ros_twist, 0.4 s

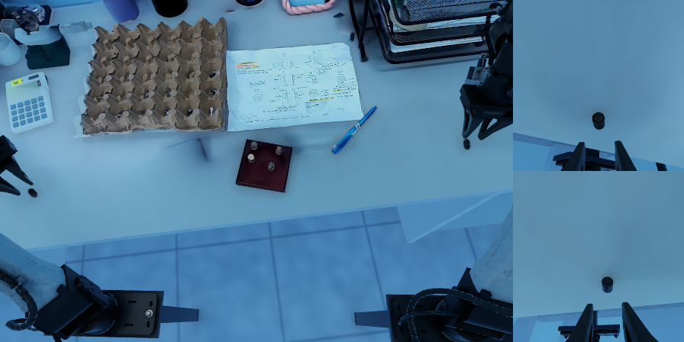R 345 -403 42, -35 4 -94, -12 -99 1, 27. L 237 511 41, -25 -25 -94, 73 -68 -1, 26. Camera -2 -11 687, 38 6 -92, 2 -100 -6

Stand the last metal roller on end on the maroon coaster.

right_twist: {linear: {x: -0.003, y: -0.001, z: -0.028}, angular: {x: 0.00, y: 0.00, z: 0.00}}
right_gripper: {position: 0.027}
left_twist: {linear: {x: 0.002, y: 0.001, z: -0.025}, angular: {x: 0.01, y: -0.02, z: 0.00}}
left_gripper: {position: 0.027}
